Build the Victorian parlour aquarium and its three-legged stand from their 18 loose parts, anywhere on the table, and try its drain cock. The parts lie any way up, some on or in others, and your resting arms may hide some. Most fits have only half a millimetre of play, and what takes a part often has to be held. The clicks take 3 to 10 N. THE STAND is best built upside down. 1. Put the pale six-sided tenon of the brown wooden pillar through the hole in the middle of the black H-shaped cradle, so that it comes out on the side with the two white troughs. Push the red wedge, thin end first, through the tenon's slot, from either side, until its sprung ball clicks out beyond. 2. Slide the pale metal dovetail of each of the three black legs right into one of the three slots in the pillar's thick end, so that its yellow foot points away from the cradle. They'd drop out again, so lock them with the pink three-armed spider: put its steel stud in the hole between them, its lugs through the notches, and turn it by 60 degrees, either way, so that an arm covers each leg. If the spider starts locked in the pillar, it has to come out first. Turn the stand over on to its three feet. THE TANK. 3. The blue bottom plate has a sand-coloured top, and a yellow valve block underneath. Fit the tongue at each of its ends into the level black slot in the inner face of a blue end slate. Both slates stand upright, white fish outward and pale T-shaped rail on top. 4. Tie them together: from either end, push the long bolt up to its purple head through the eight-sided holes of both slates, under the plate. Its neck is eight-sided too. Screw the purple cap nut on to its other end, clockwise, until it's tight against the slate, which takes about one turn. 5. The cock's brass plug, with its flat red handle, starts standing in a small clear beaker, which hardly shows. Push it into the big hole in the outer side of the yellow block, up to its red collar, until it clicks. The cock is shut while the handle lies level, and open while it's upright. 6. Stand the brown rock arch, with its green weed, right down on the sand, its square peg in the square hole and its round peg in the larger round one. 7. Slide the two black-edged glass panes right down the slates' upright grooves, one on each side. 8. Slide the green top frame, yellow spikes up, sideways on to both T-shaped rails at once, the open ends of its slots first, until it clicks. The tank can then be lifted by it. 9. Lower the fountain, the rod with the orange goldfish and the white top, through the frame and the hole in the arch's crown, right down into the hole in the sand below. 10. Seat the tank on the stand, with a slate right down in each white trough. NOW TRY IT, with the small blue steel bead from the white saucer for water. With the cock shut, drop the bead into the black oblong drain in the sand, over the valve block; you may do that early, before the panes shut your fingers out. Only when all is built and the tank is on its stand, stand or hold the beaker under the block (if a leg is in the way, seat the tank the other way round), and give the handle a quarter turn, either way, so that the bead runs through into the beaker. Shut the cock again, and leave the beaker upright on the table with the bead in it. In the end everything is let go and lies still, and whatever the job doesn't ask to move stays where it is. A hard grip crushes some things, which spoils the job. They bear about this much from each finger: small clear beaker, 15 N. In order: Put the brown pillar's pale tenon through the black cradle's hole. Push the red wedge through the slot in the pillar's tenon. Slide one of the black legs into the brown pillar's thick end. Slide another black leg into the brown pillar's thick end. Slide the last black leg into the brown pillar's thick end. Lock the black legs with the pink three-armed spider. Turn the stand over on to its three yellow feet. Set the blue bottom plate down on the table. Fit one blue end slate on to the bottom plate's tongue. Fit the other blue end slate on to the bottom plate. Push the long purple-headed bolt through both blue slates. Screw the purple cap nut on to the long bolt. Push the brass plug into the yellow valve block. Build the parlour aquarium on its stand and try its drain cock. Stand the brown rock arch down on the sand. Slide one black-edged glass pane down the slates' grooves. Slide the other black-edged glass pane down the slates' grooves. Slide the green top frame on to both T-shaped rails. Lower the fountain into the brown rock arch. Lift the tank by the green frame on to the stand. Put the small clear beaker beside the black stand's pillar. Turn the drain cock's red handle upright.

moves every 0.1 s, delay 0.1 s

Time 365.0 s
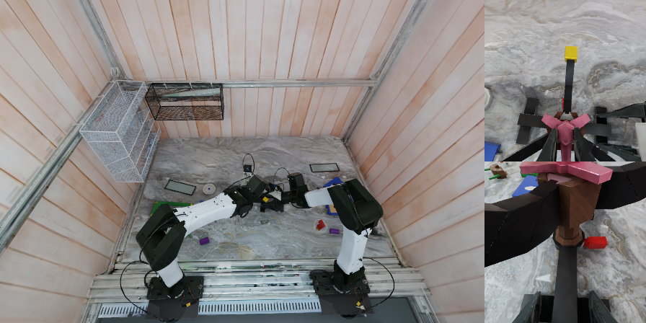C551 R523712366414549513514499599046 L507687369508568572600496492017

R500499503
R500499502
R500499502
R500498502
R500499502
R500498502
R500499502
R500499502
R500499502
R500499502
R500499502
R500499502
R500499502
R499498502
R499498502
R500498502
R500498502
R500498502
R499498501
R499498501
R499498501
R500498502
R500498502
R500498502501500500462
R499498501501500500462
R499498501501500500480
